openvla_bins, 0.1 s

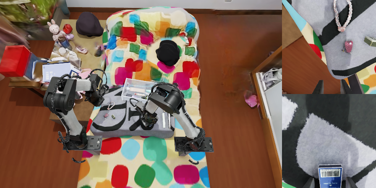R 56 200 1154, 1 47 88, 84 -48 25, 41. L -283 66 1095, 1 47 88, 81 51 -28, 22. Camera 1132, -1 -47 -88

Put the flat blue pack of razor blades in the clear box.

128 128 128 128 128 128 0 128 128 128 128 128 128 57
